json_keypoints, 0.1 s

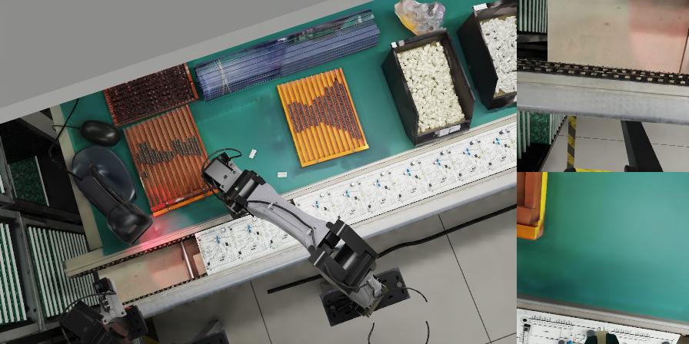R 325 -30 66, 10 -3 -99, 23 -97 5, 7. L 142 320 104, 17 2 -99, 9 -100 0, 30. Camera 149 -5 1337, 18 -6 -98, -33 -94 0
{"right": {"points": [313.2, -27.3, 184.9, 322.4, -17.4, 64.9, 328.5, -43.6, 66.2]}, "left": {"points": [121.8, 317.7, 222.2, 144.0, 295.0, 103.8, 139.3, 344.8, 103.9]}}

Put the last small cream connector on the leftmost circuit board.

{"right": {"points": [306.4, -34.2, 176.8, 279.4, -34.3, 59.3, 284.9, -55.7, 60.2]}, "left": {"points": [121.9, 317.8, 222.2, 143.9, 294.8, 103.8, 139.2, 344.7, 103.8]}}
